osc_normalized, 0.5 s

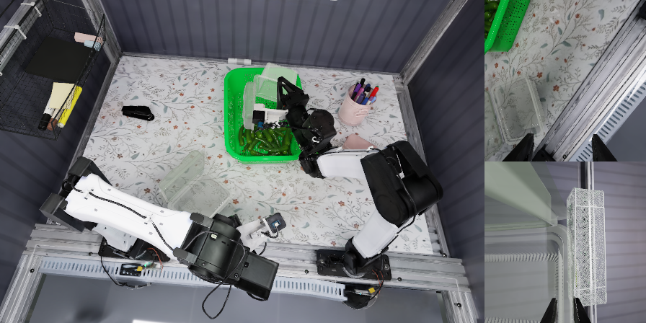R 418 -64 257, 88 43 21, -23 -2 97, 12. L 4 15 202, 46 -20 -87, -79 -53 -30, 49. Camera -158 12 854, 48 2 -88, 8 -100 2

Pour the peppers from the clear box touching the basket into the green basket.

[-0.001, 0.001, 0.002, 0.000, 0.000, 0.000, 1.00, 0.000, 0.000, 0.000, 0.000, 0.000, 0.000, -0.11]
